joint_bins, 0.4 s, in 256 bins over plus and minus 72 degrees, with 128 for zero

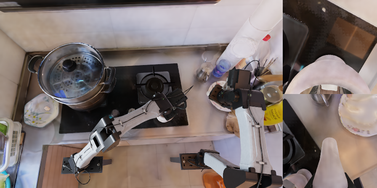R joints -9 75 77 -69 0 25, 285 -354 233, 39 -6 -92, -52 -83 -17, 34. L joints -61 134 122 -60 0 0, 259 -153 95, 15 -27 -95, -87 -49 0, 27. Camera 28 5 924, 37 -2 -93, -3 -100 0

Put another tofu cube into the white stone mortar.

128 128 128 128 128 128 62 128 117 123 128 128 128 75
